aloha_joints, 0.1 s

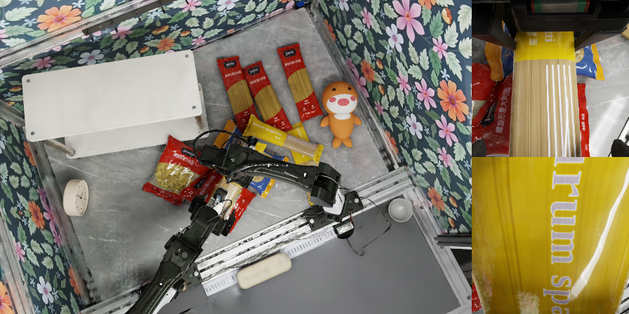R joints 49 109 101 -82 -1 102, 236 -40 161, -3 -1 -100, -80 -60 3, 65. L joints -58 59 48 -36 -2 -4, 166 51 198, 39 -56 -73, -81 -58 2, 95. Camera 51 44 1524, 17 -7 -98, -41 -91 0
[-1.010, 1.024, 0.843, -0.629, -0.027, -0.066, 1.00, 0.853, 1.903, 1.756, -1.437, -0.012, 1.774, 0.69]

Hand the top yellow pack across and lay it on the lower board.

[-0.995, 1.118, 0.790, -0.487, -0.018, -0.066, 1.00, 0.851, 1.884, 1.759, -1.433, 0.002, 1.789, 0.48]
